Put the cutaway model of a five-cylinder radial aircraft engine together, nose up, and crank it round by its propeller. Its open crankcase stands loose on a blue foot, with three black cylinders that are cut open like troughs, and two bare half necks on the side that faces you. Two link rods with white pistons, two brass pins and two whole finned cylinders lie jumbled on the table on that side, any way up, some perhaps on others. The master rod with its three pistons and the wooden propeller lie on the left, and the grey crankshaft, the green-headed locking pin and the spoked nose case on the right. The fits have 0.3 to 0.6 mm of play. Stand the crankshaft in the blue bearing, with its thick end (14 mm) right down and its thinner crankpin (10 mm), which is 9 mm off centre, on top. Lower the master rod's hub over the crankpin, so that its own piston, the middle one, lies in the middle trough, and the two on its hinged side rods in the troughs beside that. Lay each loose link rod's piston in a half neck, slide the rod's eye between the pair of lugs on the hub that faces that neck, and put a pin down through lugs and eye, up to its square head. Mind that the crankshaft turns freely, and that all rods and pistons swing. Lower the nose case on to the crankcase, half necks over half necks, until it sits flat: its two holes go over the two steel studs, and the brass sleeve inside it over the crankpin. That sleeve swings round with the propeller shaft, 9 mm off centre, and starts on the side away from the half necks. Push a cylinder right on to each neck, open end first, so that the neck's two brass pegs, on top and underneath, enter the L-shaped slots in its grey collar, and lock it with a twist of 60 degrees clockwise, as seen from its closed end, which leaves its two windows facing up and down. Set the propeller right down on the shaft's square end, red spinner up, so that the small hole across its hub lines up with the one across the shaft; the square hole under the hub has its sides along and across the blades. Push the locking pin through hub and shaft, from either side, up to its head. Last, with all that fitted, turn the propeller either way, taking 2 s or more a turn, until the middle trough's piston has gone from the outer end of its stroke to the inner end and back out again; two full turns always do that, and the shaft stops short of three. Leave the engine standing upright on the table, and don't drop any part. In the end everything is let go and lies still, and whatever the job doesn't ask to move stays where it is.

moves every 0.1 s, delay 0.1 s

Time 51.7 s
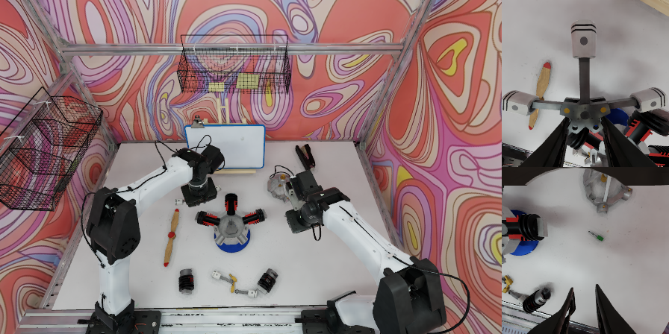C550 R542691345492595530596500529027 L459693366490599513592504539041

R507500510507501502500 L525461482507512497490
R496496512506498502500 L526464479507513497490
R495497510504499502500 L530466476507515497490
R496498507503499501500 L534470473507517497490
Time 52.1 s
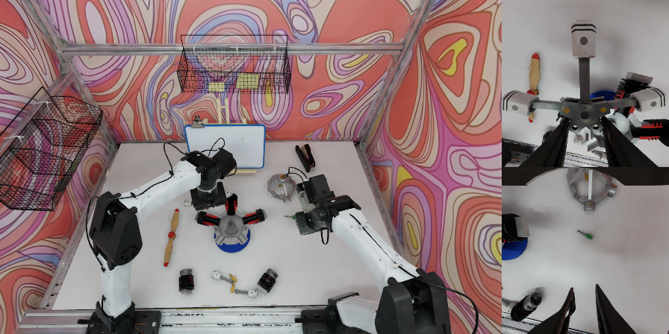C550 R545691346491594534596500526027 L469690358492599515597504524041

R497498506 L534474475507516496490
R497499505 L528476480508513496490
R498499504 L520477487507510495490
R498500502 L516480490507508495490
